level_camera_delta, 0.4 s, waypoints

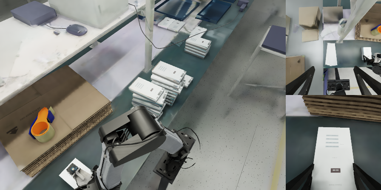R -223 787 194, -57 73 38, 56 0 83, 84. L -468 412 -116, -40 87 30, 58 -1 81, 95. Camera 834, 1 77 63, 100 -1 0

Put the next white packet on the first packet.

R502499502501501500493 L500500500500500500501
